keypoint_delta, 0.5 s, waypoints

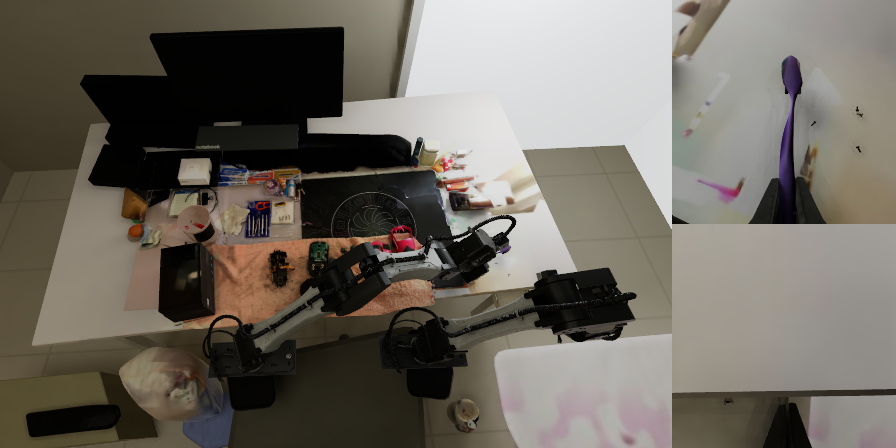R 556 1019 302, -7 80 60, 100 1 10, 2. L 393 935 394, 66 68 31, 41 2 -91, 11. Camera 968, 0 88 48, 100 0 0

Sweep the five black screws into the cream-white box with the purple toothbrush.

R500500500504500500495500499 L501500500497498509507498488
